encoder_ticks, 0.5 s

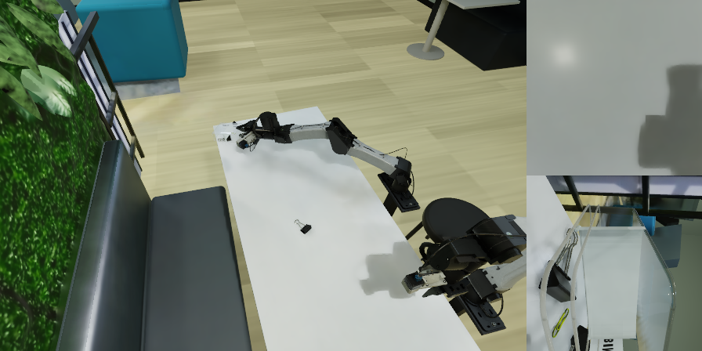R joints -37 166 143 8 1 -90, 608 -685 72, 76 -59 -26, 21 -15 97, 41. L joints -2 74 76 -74 -2 -6, 262 226 204, 30 2 -95, 7 -100 0, 26. Camera 727 422 979, -14 -66 -74, -98 22 -1
1632,3936,3671,2144,2063,1021,41,2025,2888,2907,1201,2027,1983,26

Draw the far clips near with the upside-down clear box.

1639,3967,3676,2169,2064,1019,0,2025,2888,2907,1201,2027,1983,26
